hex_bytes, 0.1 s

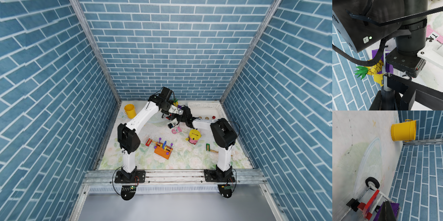R 34 747 568, -79 43 43, -31 -90 31, 0. L 51 614 543, 42 79 45, -37 60 -71, 16. Camera 864, 1 76 65, 100 -1 0

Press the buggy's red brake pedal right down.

800800800800800800FFF8118028127F9809811FFF
